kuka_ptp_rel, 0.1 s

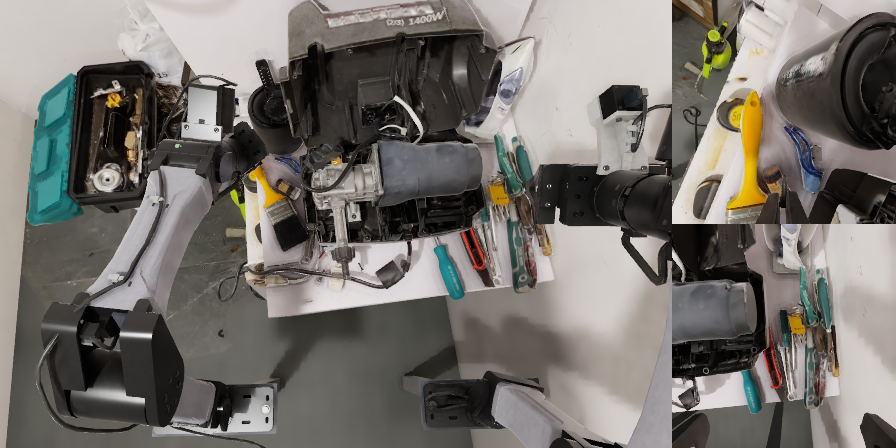R joints -14 77 100 -84 -7 -11, 280 -275 308, 48 1 -88, -1 -100 -2, 92. L joints -7 98 75 -36 5 -43, 424 168 122, 48 -13 -87, 46 -80 38, 6. Camera 79 28 817, 30 -1 -96, -2 -100 1

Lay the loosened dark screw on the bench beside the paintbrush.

L: PTP_REL {A1 -0.19, A2 0.78, A3 -0.38, A4 1.24, A5 -0.13, A6 -0.24}
L: GRIP(0.0)
